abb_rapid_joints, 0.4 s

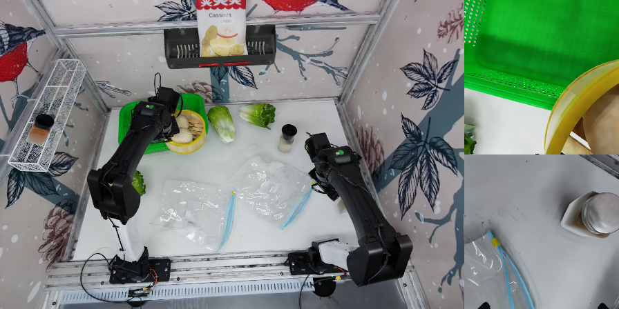R joints 7 71 67 -81 23 67, 214 -345 176, 15 -37 -92, -87 -49 6, 70. L joints -18 112 112 -70 -20 -35, 442 225 198, 41 23 -88, 36 -93 -8, 9. Camera -141 -18 969, 53 -1 -85, -4 -100 -2
T_ROB_R: MoveAbsJ [7.4,70.6,67.3,-80.5,22.9,67.2], vmax, fine, tool0;
T_ROB_R: g_MoveTo 69.6;
T_ROB_L: MoveAbsJ [-18.0,111.6,112.0,-69.8,-19.6,-34.6], vmax, fine, tool0;
T_ROB_L: g_MoveTo 8.9;

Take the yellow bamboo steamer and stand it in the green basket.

T_ROB_R: MoveAbsJ [3.7,69.4,59.1,-76.8,31.5,79.6], vmax, fine, tool0;
T_ROB_R: g_MoveTo 70.9;
T_ROB_L: MoveAbsJ [-9.9,116.9,117.4,-65.8,-16.7,-28.1], vmax, fine, tool0;
T_ROB_L: g_MoveTo 0.0;
